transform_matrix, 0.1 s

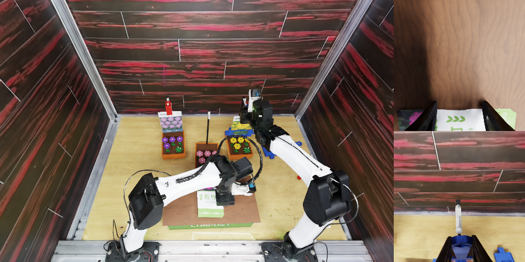R 518 -169 297, 94 5 -33, 6 -100 0, 26. L 176 -54 130, 0 -11 -99, -100 -3 0, 57. Camera -116 53 914, 63 0 -78, 0 -100 0
right matrix: 0.326 0.056 0.944 0.518 0.017 -0.998 0.053 -0.169 0.945 -0.001 -0.327 0.297; gripper: 0.026
left matrix: 0.027 -1.000 0.001 0.176 -0.993 -0.027 -0.113 -0.054 0.113 0.002 -0.994 0.130; gripper: 0.057

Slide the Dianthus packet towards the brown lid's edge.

right matrix: 0.347 0.065 0.936 0.517 0.019 -0.998 0.063 -0.168 0.938 -0.004 -0.347 0.299; gripper: 0.015
left matrix: 0.043 -0.999 0.002 0.178 -0.993 -0.043 -0.112 -0.048 0.112 0.003 -0.994 0.128; gripper: 0.058
